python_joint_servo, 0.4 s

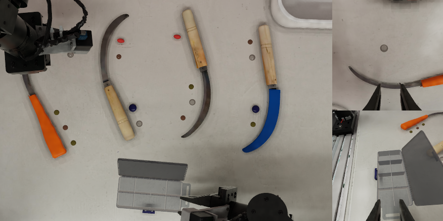R joints 42 67 9 19 -33 -24, 133 -60 60, 10 84 -53, 99 -13 -1, 25. L joints -11 129 108 -69 0 73, 429 224 59, 0 1 -100, -99 -11 0, 28. Camera 277 0 676, 7 -3 -100, 0 -100 4
right.servo_j([0.739, 1.172, 0.156, 0.337, -0.580, -0.422])
right.gripper.move(0.025)
left.servo_j([-0.189, 2.244, 1.880, -1.199, -0.005, 1.273])
left.gripper.move(0.028)

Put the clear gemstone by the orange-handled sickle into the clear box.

right.gripper.move(0.024)
left.servo_j([-0.238, 2.323, 1.986, -1.235, -0.003, 1.135])
